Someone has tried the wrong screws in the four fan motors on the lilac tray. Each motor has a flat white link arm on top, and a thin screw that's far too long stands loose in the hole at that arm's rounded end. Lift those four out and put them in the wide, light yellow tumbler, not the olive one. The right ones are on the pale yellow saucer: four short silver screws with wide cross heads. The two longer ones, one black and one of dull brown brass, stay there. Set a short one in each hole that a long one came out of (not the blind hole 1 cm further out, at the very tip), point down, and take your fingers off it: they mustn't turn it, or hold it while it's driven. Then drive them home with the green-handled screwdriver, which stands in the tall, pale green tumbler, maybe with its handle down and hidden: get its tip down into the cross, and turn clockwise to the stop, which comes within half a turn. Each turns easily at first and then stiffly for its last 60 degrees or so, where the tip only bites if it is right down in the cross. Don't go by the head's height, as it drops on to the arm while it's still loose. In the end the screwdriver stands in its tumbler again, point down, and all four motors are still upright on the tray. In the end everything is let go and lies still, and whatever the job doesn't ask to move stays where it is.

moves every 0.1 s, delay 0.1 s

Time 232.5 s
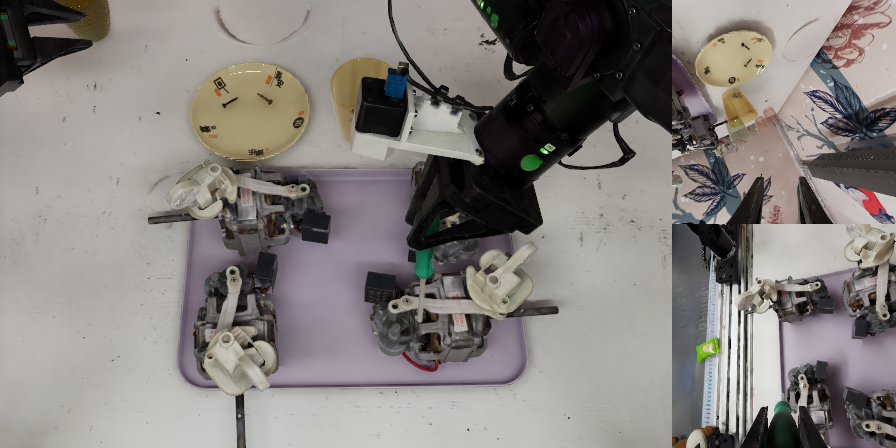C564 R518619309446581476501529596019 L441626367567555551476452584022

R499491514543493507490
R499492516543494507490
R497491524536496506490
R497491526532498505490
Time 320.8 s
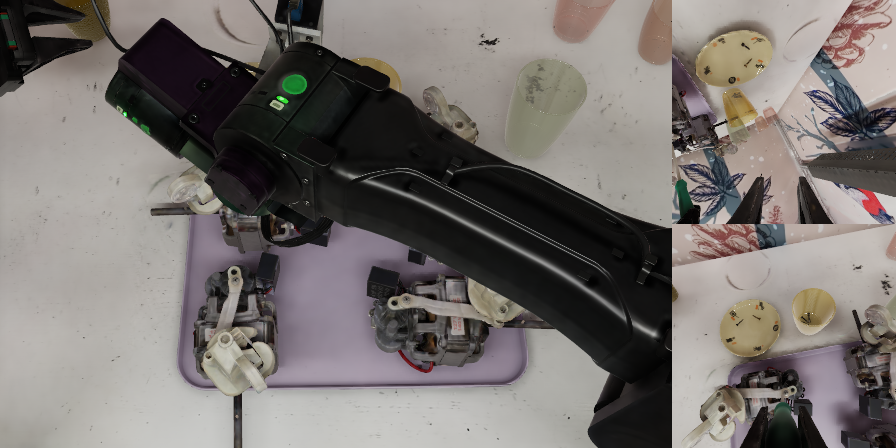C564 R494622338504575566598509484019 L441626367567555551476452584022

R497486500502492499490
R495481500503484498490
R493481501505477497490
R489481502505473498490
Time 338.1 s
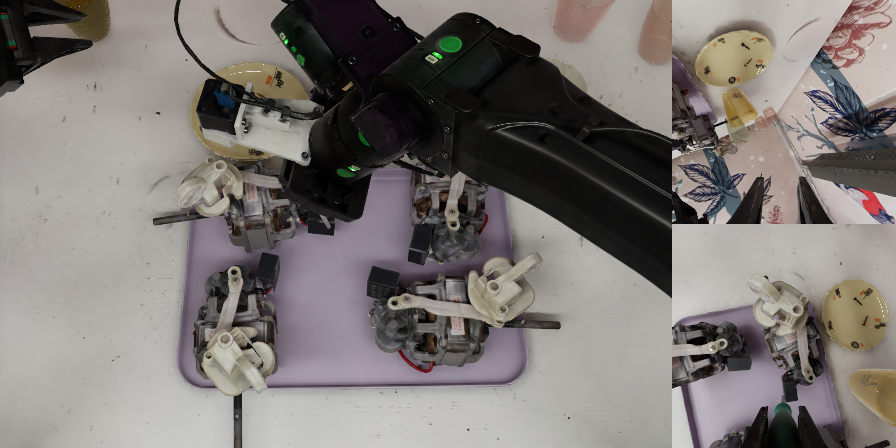C564 R492632330458589520522489597019 L441626367567555551476452584022

R498500499
R498500498
R498500498
R498500499
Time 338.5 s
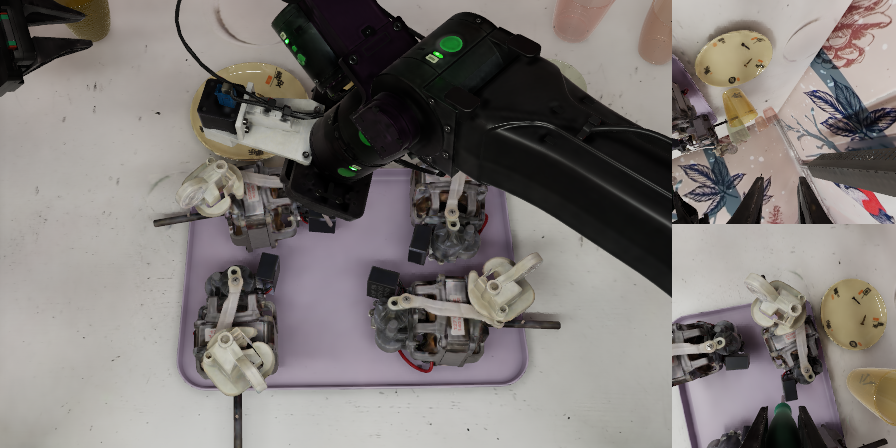C564 R493632331459589520522488597019 L441626367567555551476452584022

R498500499
R498499499
R498500499
R498499499
R498500499
R498499499
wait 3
R499498499
R499494497
R499490494
R499485492
R500481491499501499490
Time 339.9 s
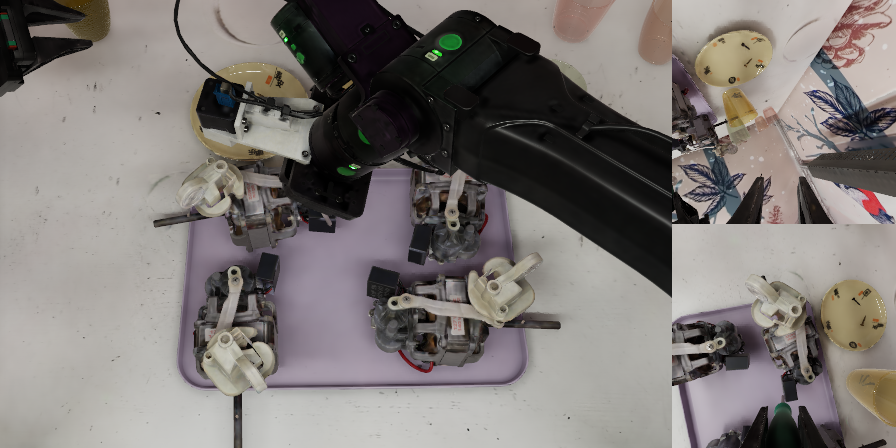C564 R492631331459589520521488597019 L441626367567555551476452584022

R500478489
R500477488497501498490
R498480487497499498490
R495482486496497499490
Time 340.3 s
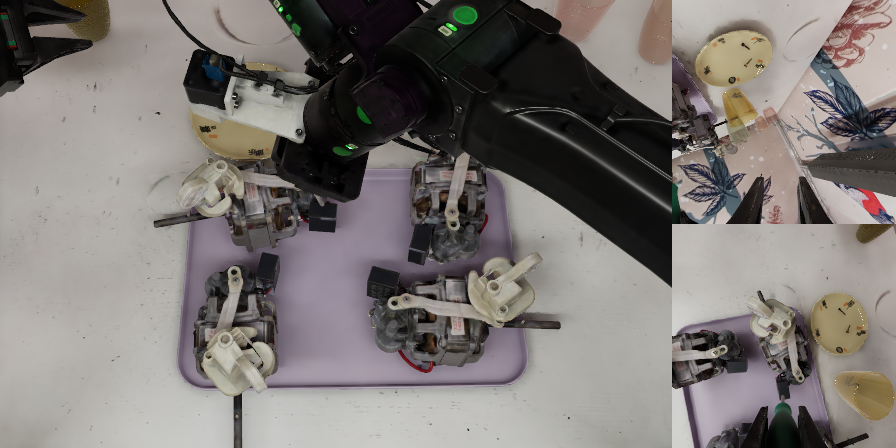C564 R491622331456587524522485596019 L441626367567555551476452584022

R495487495499492503490
R497492504502487506490
R500498503501488505490
R500497508503486508490
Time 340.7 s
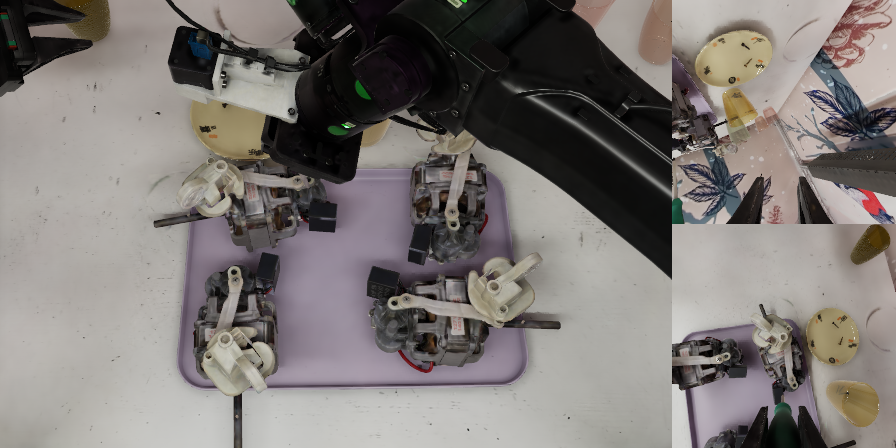C564 R489616333452584524517482597019 L441626367567555551476452584022

R497497507503484509490
R495499504503484509490
R497502503502487507490
R497507500500490505490
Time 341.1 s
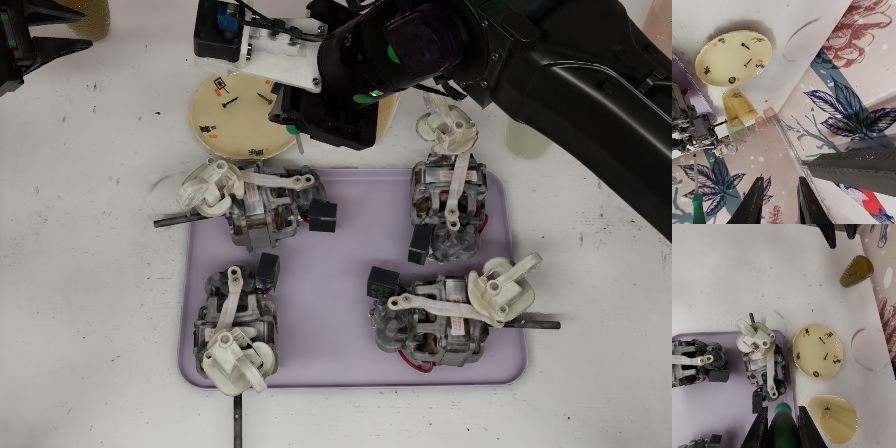C564 R490614338443579523508477597019 L441626367567555551476452584022

R498509498499492504490
R499512495497494503490
R500515492496496501490
R500515489495497500490
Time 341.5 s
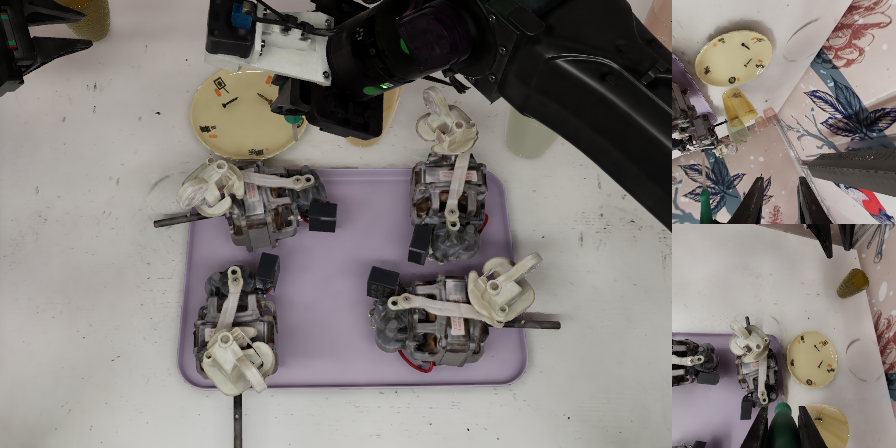C564 R490615340439576522503474597019 L441626367567555551476452584022

R500513488495498500490
R500509489495498501490
R500506489496498501490
R500503490496498501490
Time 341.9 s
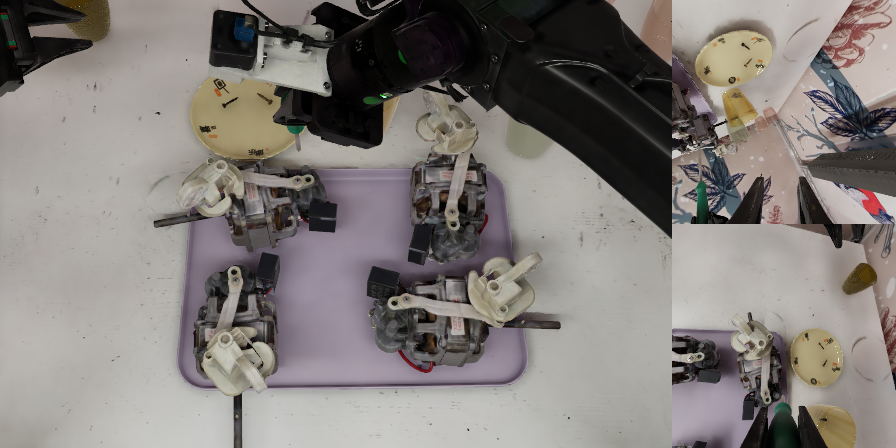C564 R490618340440577521503476597019 L441626367567555551476452584022

R500503490496498501490
R500503489496498501490
R500503489496498501490
R501502490497499501490
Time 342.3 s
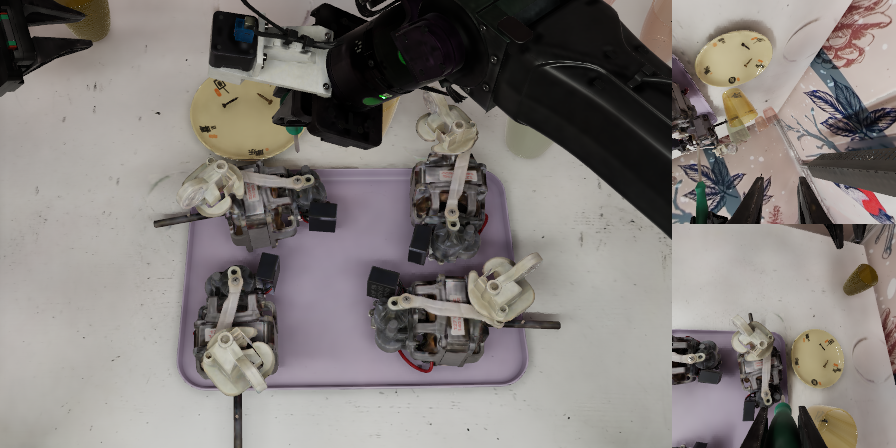C564 R490618340440577520502476597019 L441626367567555551476452584022

R501499493
R501495495
R501491497
R501492498
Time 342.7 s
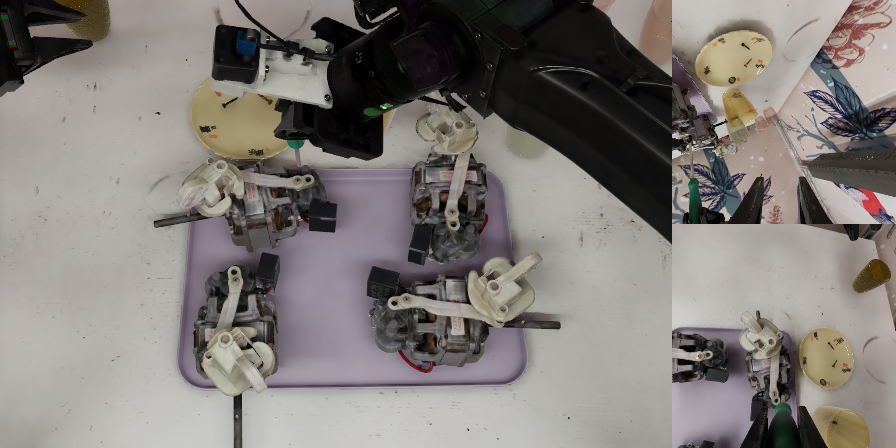C564 R490620338440578517501479598019 L441626367567555551476452584022

R501495500
R500500500
R500503501
R500503501
